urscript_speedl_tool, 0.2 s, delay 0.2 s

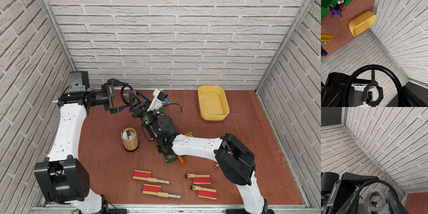R -99 543 509, -50 -37 78, 45 66 60, 45. L -135 556 519, 83 34 45, -17 -62 77, 80. Camera 901, 0 77 63, 100 0 0

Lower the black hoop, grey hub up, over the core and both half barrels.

speedl(in_tool([0.001, -0.002, 0.002, -0.01, 0.00, -0.01]), a=5) # right
rq_move(128) # right
speedl(in_tool([0.000, 0.000, 0.000, 0.00, 0.00, 0.00]), a=5) # left
rq_move(149) # left
